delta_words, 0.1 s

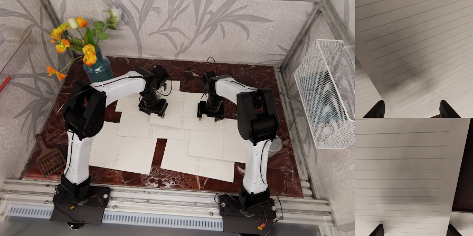R 155 843 523, -5 100 1, 100 5 -8, 68. L -77 804 521, 13 99 3, 93 -11 -35, 62. Camera 860, 2 85 53, 100 -2 0

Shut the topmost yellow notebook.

R left 16 down 8 near 2 tipnear 1 ccw 1 tipleft 3 close 1 L right 12 up 6 away 8 tipaway 9 ccw 1 tipright 5 close 1
